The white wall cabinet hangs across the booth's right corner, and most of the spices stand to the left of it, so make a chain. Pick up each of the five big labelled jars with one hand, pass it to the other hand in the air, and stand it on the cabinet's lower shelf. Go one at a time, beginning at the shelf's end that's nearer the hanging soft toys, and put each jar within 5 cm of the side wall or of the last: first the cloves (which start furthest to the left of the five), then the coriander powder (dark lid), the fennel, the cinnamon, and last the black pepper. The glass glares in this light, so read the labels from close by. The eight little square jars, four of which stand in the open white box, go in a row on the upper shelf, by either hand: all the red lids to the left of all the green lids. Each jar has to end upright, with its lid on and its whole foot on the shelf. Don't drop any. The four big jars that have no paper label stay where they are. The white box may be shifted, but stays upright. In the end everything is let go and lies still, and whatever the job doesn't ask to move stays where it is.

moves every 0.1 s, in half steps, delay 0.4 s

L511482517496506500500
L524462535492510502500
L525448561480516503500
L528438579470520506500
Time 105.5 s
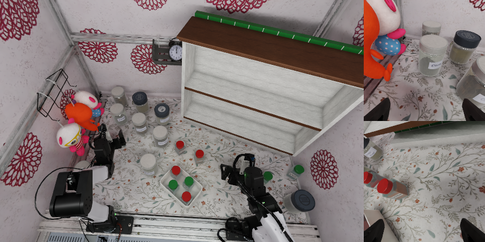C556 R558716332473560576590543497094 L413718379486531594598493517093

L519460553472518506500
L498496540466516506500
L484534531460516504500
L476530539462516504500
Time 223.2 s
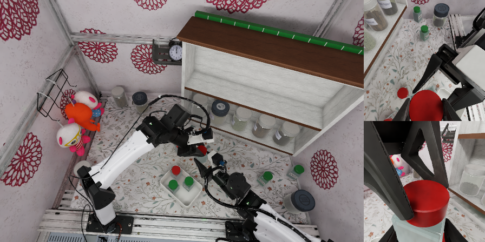C556 R520683332436506577577500564052 L523672332573568492489500401040

hold
hold
hold
hold
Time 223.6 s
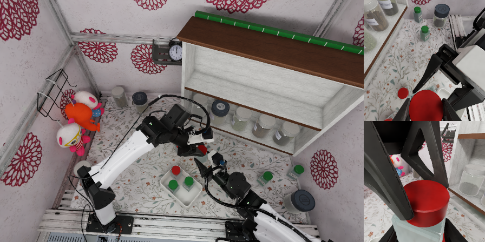C556 R521683333436507577577500564052 L523671333574567493490500400040

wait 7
L500502498500502500518
L500500498500502500518
R500500500500500502482 L500500498500500500513
R502486504506504506482
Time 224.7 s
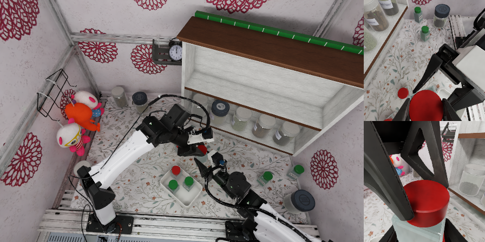C556 R521683332436508576577500564049 L523671333574567493490500401042

R504482506506506506482 L502504500
R504482506506506506490 L502506500494496500500
R504484506506506506490 L488492501496498500500
R504486504506504506490 L476478499498498498500
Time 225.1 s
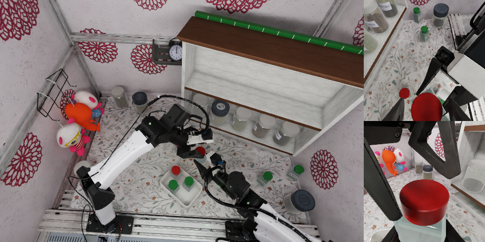C556 R520685331434511575575500566048 L523671332574567493488503401057

R502490504504504504490 L454466501
L438452503
R520504503498510498490 L426470498498498500500
R538502504496518496490 L423492492494500502500
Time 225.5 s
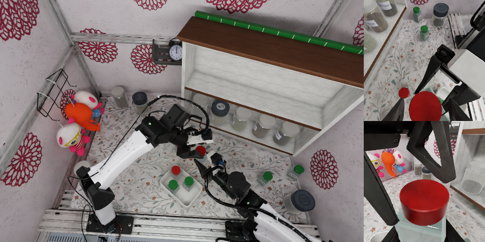C556 R520683332435507576576500565048 L521671332573568492489501401057

R546492505496526496490 L419510483494498504500
R549488509496528496490 L415518479494496502500
R541490512494526496490 L429514482
R530474528494530496490 L429508484502496496500
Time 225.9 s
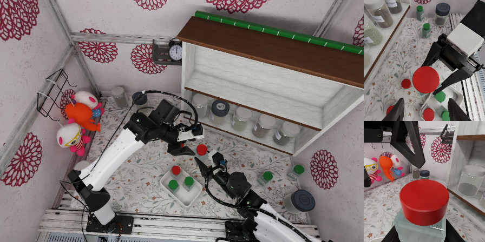C556 R522681333438505579579500562048 L511666333574567495492501400057

R520454541494536496490 L429510488504494494500
R514452539496532498490 L441514491504494496500
R501454546496530496490 L451518491504492496500
R497460550494530496490 L457528486504492496500
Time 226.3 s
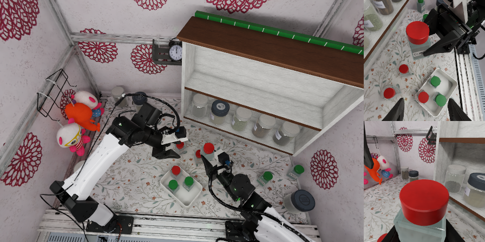C556 R529678335452506588588500548048 L496669330573568497497499400057

R489442553498530498490 L453542485502488498500
R483432555500528500490 L457546484504486498500
R481432555500528500490 L467548486506484498500
R479438557498528500490 L471554488506482498500
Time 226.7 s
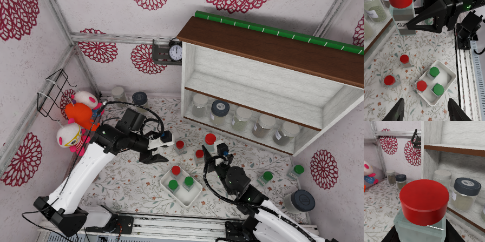C556 R528673343464508593593499536048 L487672327573568502503500400057

R479442557498528498490 L479558489504480498500
R481446557496530498490 L485560491504480500500
R481448557496530498490 L491560490504480500500
R487452561496532496490 L496560492504480500500
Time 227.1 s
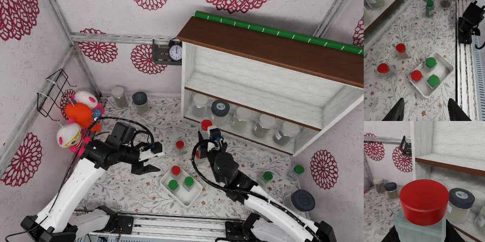C556 R523660354479506598598499521048 L479682320573568507510500400057

R494456564494534496490 L500560494504478498500
R500460568494538494490 L500560498504476498500
R504478544494528494490 L502538508504480498500
R507484546492528492490 L509538512504480498500
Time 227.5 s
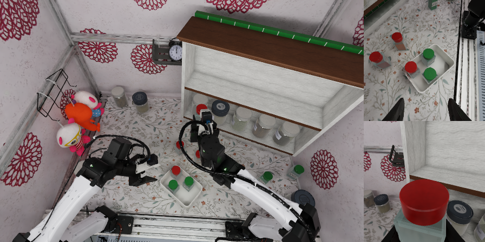C556 R519652364492504600600501508048 L476692314573568512516501401057

R509486548492528492490 L513538513504480498500
R503476556494528494490 L512550507502482500500
R505488548492524494490 L511542511502482500500
R508500540492518492490 L515524519504482498500
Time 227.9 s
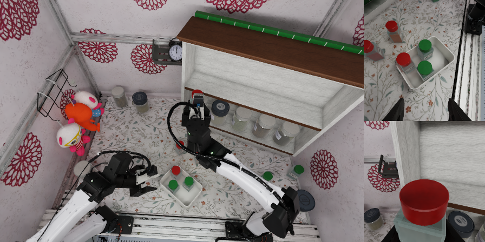C556 R516644373508504600600501492048 L476701310572567518522501403057

R512504533492514492490 L517516523504484496500
R512508529492510492490 L517512525504486496500
R509508526492508492490 L515508523504488496500
R505508522492506494490 L515506521504490498500
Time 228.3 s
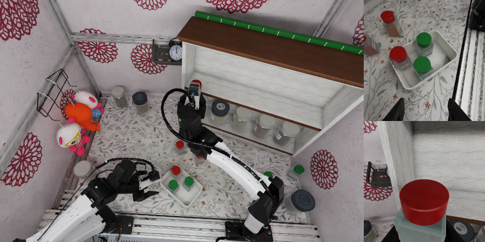C556 R514640381518503598598503482048 L477709308570568519526500403057

R503508522494504494490 L515508519504490498500
R503508522494504494490 L513512519502492498500
R505510522494504494490 L511514517502492500500
R505508518494504494490 L509510518502492500500
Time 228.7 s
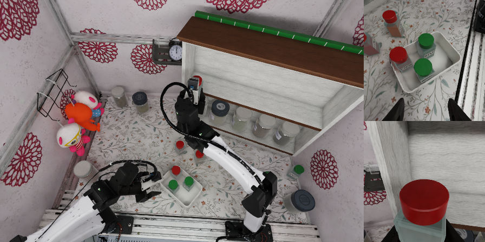C556 R515639385522504597598502478048 L479710309571567522529501404057

R505508512494502492490 L509504516502492500500
R504508506492502492490 L507502516502494500500
R504508506492502492490 L505502516502494500500
R504508506494502494490 L505502516502494500500
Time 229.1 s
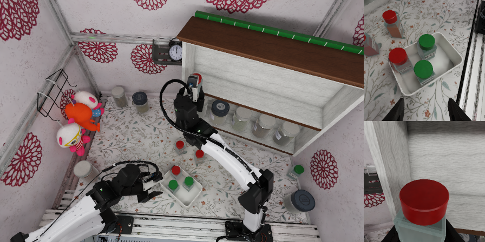C556 R515640387523504597597503477048 L480712309571566523530501404057

R504512506494502494490 L505502514502494500500
R504512504494502494490 L503502512
R502510504494500494490 L500502508
R502504502 L500502504
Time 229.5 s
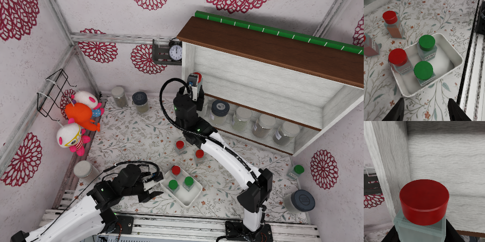C556 R515639388524504597597502476048 L481712310571566524531501405057

hold
hold
R498496498
R498496498
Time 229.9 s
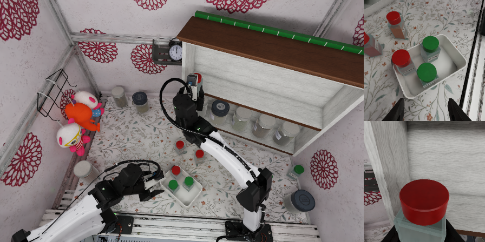C556 R516641388524506597597498476048 L481712311571566525532502405057

R498496498
R498496498
R498496498
R498496498
R498496500
R499496520504496504490 L510508501
R498498540506494506490 L518518503
R508508566506496506490 L531530508
R510518578504496504490 L537530514500500498500
R510526576 L539522518
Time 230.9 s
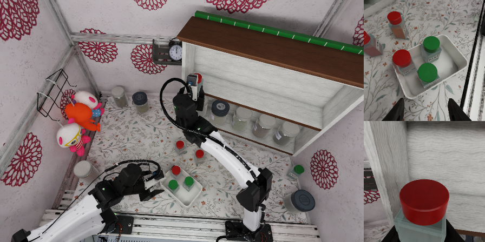C556 R516641389524507597597498476048 L481712311571566526533502405057

R503520558 L535508518504498494500
R500512544 L533506516506498494500
R498504534 L533502516506498494500
R500504532 L529508516506498496500
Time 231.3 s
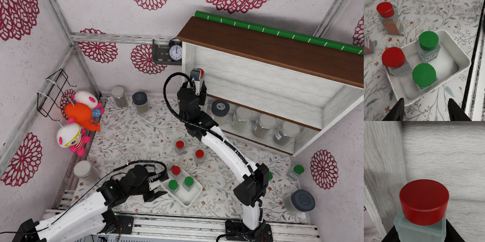C556 R519643399524506597597501476048 L485720311568570522531499405057

R502506530504500498490 L525508515504498496500
R502508528 L521504513504498494500
R501512522 L519502511504498496500
R503512516500500496490 L519504509
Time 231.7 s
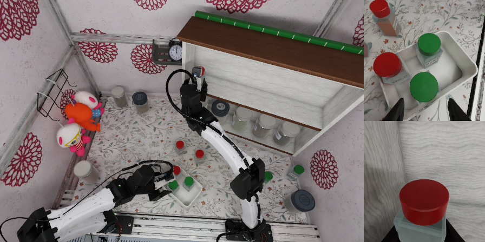C556 R520645405522506597597502478047 L490723313569569522531499405057

R505512514498502496490 L519504509
R505514514 L517504509
R503514512 L510500507
R503516510 L506496506
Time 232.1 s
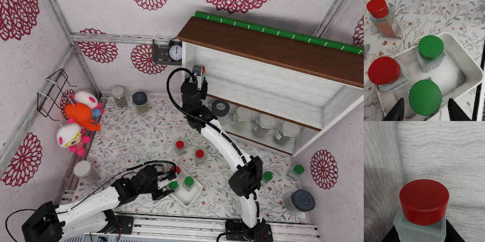C556 R520647408523506597597502477047 L492725314569568523531500405057

R500512508 L504496504
R500512506 L504498504
R500512506 L502498502
R500512508
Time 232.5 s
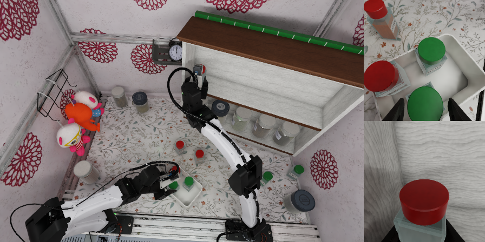C556 R521647408523506597597502477047 L494726315570568523532500405057

R500512506
R498512506
R500512506
R500512504
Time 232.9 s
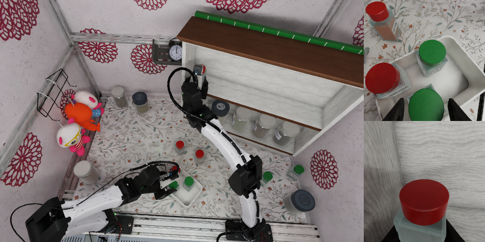C556 R521647409523506597597502477047 L494726315570567524532500405057

R500512504
R500510502
R498512502
R498510502
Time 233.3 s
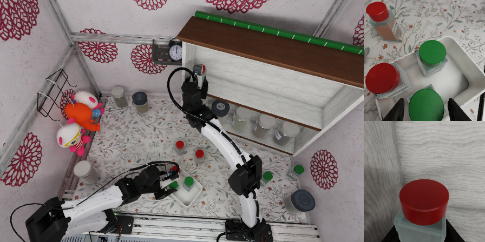C556 R521647409523505597597501476047 L494726315570567524532501405057

R500510502
R500510502
R500510502
R500510502
R498510502
R498510502
R500510502498500498514 L500500500500500500470
R498510502498500498511 L500500500500500500470
R500508502498500498509 L500500500500500500485
R498494496 L500500500500500500488
R500486492 L500500500500500500488
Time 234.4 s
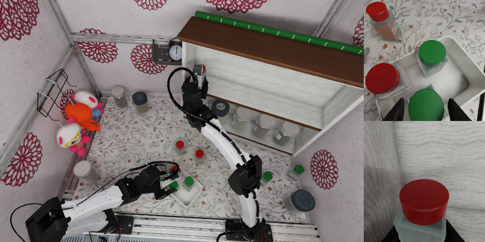C556 R521648409524506597597500476054 L494726315570567524532501405042

R500486492 L500500500500500500488
R492478468504500504500
R485470445504502504500
R484470423504502504500 L506470504502500496490
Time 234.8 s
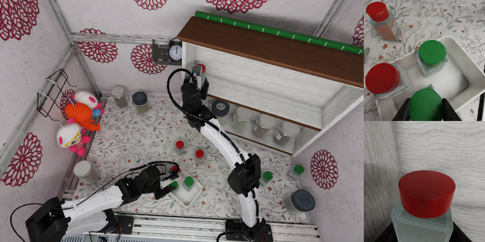C556 R521650410524507597597499476058 L494726315570567524532501405040

R483468409506502506500 L513442509504500494490
R497460406508502508500 L510430507504500494490
R511454413511502509500 L510420507506500492490
R535454416513496513500 L506426504504502494490
R553462417513490513500 L502440502
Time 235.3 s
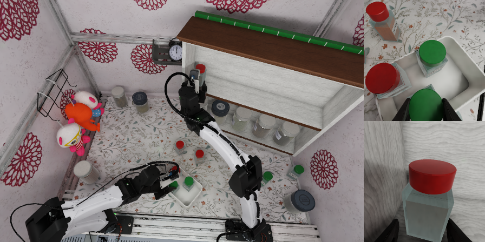C556 R517653401522510597597494478058 L494724315569568524532500405040

R554462427515486515500 L502450500
R550456431515482517500 L502452500
R550460435515480515500 L502448500
R554472431513478513500 L504442502
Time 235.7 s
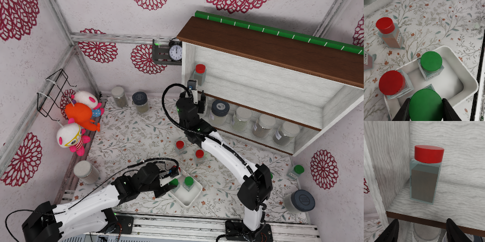C556 R521655389519512597598492482058 L495716315570567524532501405040

R535468450513482511500 L506448502504502494490
R533468448513480511500 L506442502504502494490
R533474444513478509500 L506436500502504494490
R544490431508476506500 L506424500502504494490
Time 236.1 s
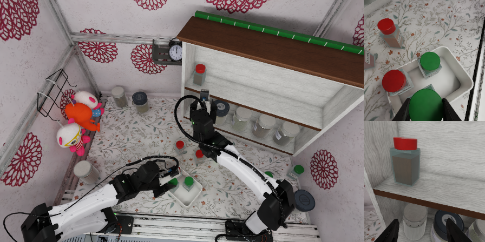C556 R530656378511512599599495490058 L494713315569568524532500405040

R533474448510482507500 L506434500504504494490
R529474448510480507500 L506432494502506494490
R527490442506476504500 L503430490500508496490
R536510432504474500500 L505416486500512494490
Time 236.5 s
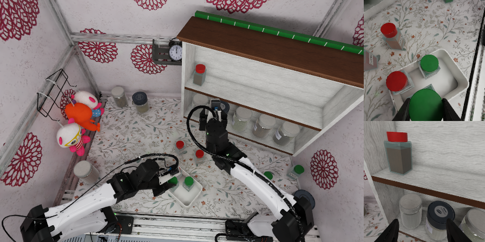C556 R537658370502512599600497499058 L494707315570568524532500405040

R527494446506480502500 L505428488500510494490
R521494443506478502500 L504438492500512496490
R519504439504474502500 L502444494500512500490
R528520426502472500500 L504434498500512500490
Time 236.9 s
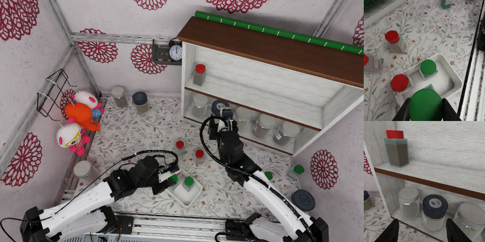C556 R542660363494512599600499506058 L495700314570568523531500405040

R527518418504470500500 L518428505502514498490
R517518417504468500500 L527432511502516498490
R507526417504466500500 L531438512502518498490
R495534416502464498500 L537444518502520498490
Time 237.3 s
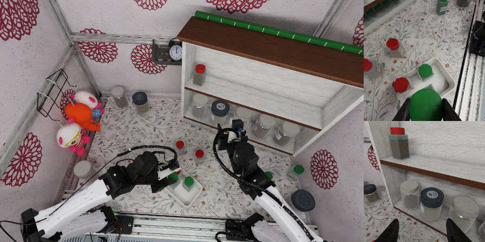C556 R549663353485511598599500515058 L495693314571568520528499404040

R487538415502462498500 L543446522502520498490
R481538413502462498500 L549446525502522496490
R469540416502464498500 L552450527502522496490
R455538416502464498500 L550452527502522496490
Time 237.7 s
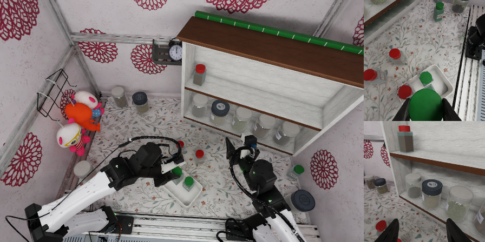C556 R554666340472508596596502528058 L500685317571568516523499403040

R451538421502466498500 L550454527502522496490
R448530431504468500500 L550456527502522496490
R453522447506476502500 L543460524502520494490
R462512460506484504500 L537464520502520494490
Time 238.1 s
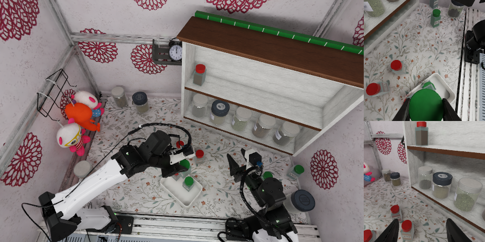C556 R552673327457507590590502543058 L508680323572569511516499401040

R476504473508492506500 L529468514502518496490
R495492486508502508500 L520472507502514496490
R498486498508506508500 L516474503502512496490
R496482506508506508500 L514478501500512496490
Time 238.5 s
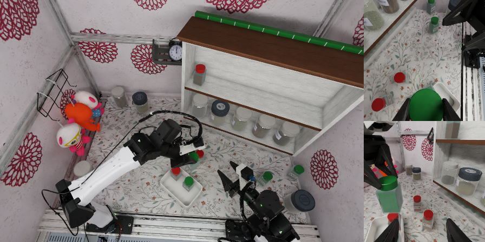C556 R540679316439508579579501561058 L516677328572569506509500400040

R492482506508504508500 L516476505500512496490
R493484510506504508500 L516478505500512494490
R488482507506500508500 L514480503500510496490
R488480507506500508500 L512480503500510496490
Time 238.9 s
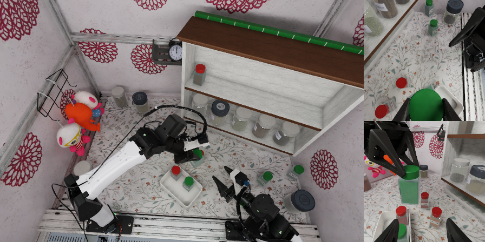C556 R537682315437508577577500563058 L519675331572569504505500400040

R486480505507500510500 L514478503502510494490
R490478503509500510500 L510480501502510494490
R496476502509502510500 L506482500500508494490
R502472502509502510500 L506480498500508494490
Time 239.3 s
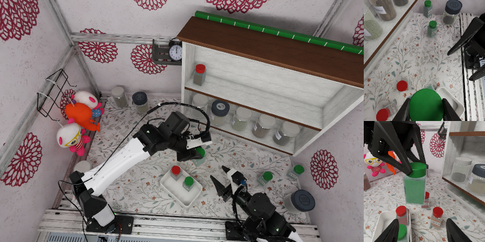C556 R535684316437510577577499564058 L522674332572570503503500400040

R502472502509502510500 L504480498500508494490
R502474502507502510500 L504480498502508494490
R502476500507502510500 L504482498502506494490
R502480500506502508500 L502484500500506496490
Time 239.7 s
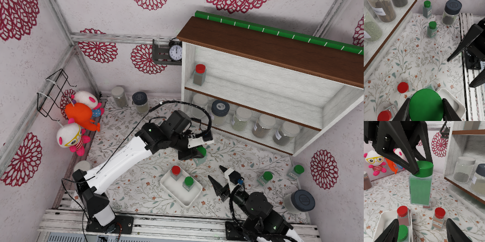C556 R534684316436510576577499564058 L522674332572570502502500400040

R502486500504502506500 L502490500
R502490500 L502494500
R502496500
L500504496
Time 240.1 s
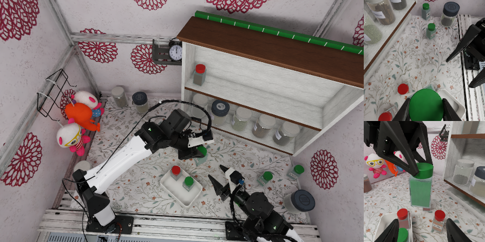C556 R534682316436506577577500564058 L523673332573568500500500400040

L500502498
hold
hold
hold
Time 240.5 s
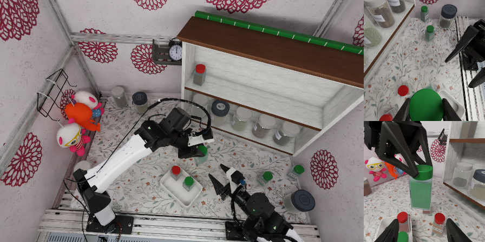C556 R534681316436505577577500564058 L523672332574568499499500400040

hold
R491504511498498498516
R481504521498498498516
R460494540500496500509
R447482551502496504500
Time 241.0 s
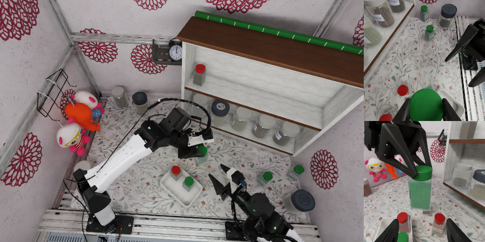C556 R534681316436504577577500564058 L523672332573568499499500400040

R452470543506494506500
R458456538511494511500
R466442532515494515500
R466440532515494513500
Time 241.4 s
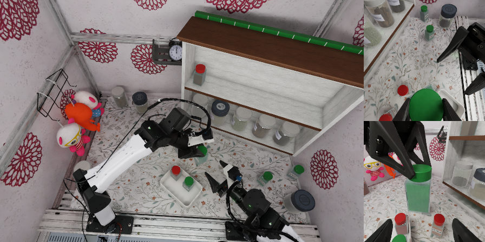C556 R530683322438509578578500563074 L523672332573568499499500400040

R469446524513494511500
R477456515511496509500
R482468509508496508500
R486478507506496506500
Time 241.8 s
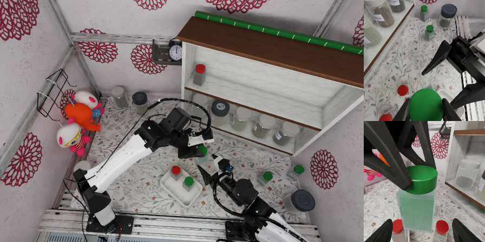C556 R525684328437509577578500563074 L523672332573568499499500400040

R486486507504496502500
R488492505
R488498505502498500500
R488498505
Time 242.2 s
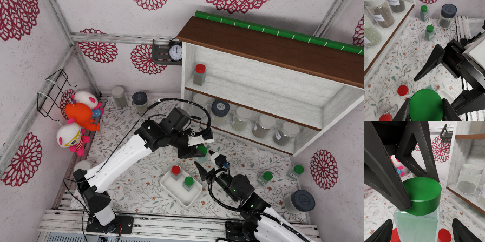C556 R523682331437506577577501563074 L523672332573568499499500400040

R490498505
R492498504
R494496502
R496498500
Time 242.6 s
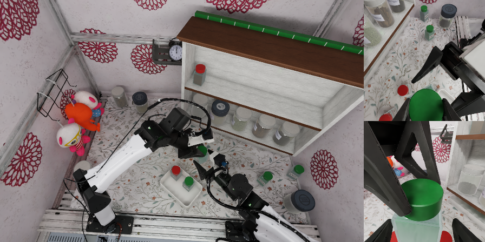C556 R522683332437506577577501563074 L523672332573568499499500400040

R496498500
R496500500
R496500500
hold
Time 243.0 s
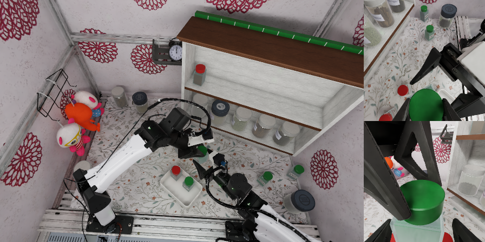C556 R521682332437505577577501563074 L523672332573568499499500400040

hold
hold
hold
hold
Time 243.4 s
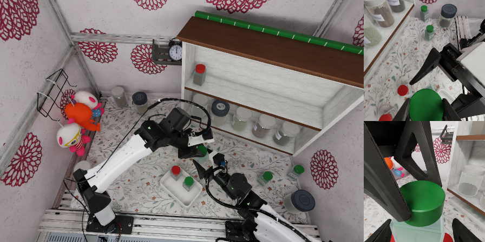C556 R521683332437505577577501563074 L523672332573568499499500400040

hold
R498498498500498498460
R498498498500498498460
R500498500498500500473
R500500500498500500483
R500500500498500500483
R500500500498500500483
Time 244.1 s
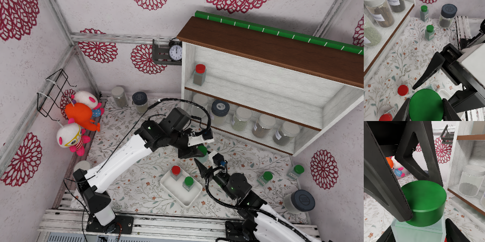C556 R521683332436505577577501564046 L523672332573568499499500400040

hold
hold
hold
hold
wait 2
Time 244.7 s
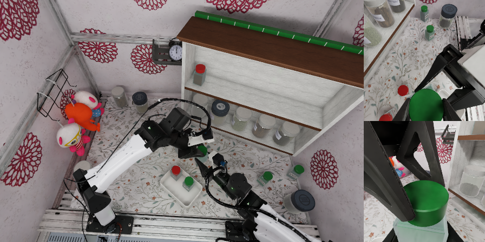C556 R521683332436505577577501564046 L523672332573568499499500400040

L500502500500500500518
L500502500500500500518
L500502500500500500513
R500490500
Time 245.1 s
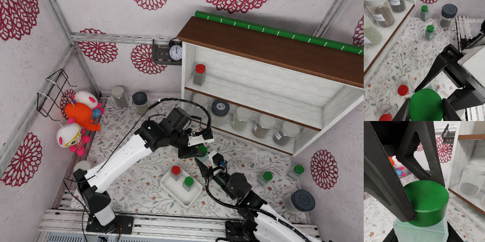C556 R521683332436506577577501564046 L523672332573568499499500400040

R500482500506500506490
R500482500506500506490
R500482500506500504490 L488488499502500498500
R500484500506500504490 L478474495
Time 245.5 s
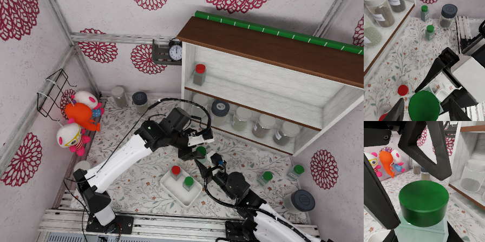C556 R521686332436510576577500564046 L523672332573568499499500400057

R500486500 L460458494
R500488500 L440440493
R526490503502510500490 L429428490
R552490503500520498490 L427428482504502496500
